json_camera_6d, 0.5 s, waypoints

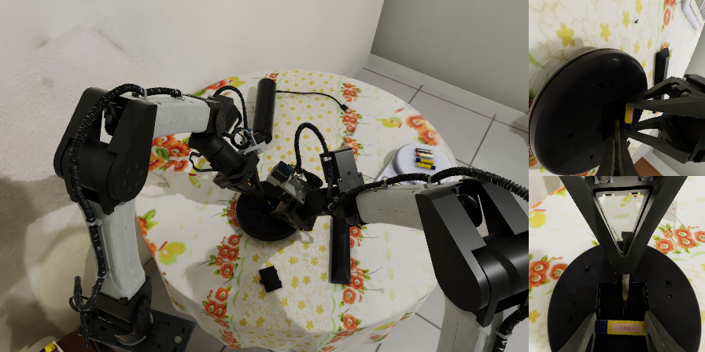R 34 70 789, -73 14 67, 40 -71 58, 44. L -13 36 785, 62 65 44, 69 -20 -69, 5. Camera 712, 0 -62 -78
{"right": {"position": [0.034, 0.070, 0.789], "rotation": [-0.558, -0.691, -0.460, 0.396, -0.709, 0.584], "gripper": 0.044}, "left": {"position": [-0.013, 0.036, 0.785], "rotation": [0.364, -0.734, 0.574, 0.694, -0.197, -0.693], "gripper": 0.005}}

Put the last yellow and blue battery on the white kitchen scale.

{"right": {"position": [0.028, 0.050, 0.771], "rotation": [-0.525, -0.680, -0.512, 0.375, -0.725, 0.578], "gripper": 0.034}, "left": {"position": [-0.015, 0.037, 0.787], "rotation": [0.368, -0.730, 0.576, 0.703, -0.187, -0.686], "gripper": 0.000}}
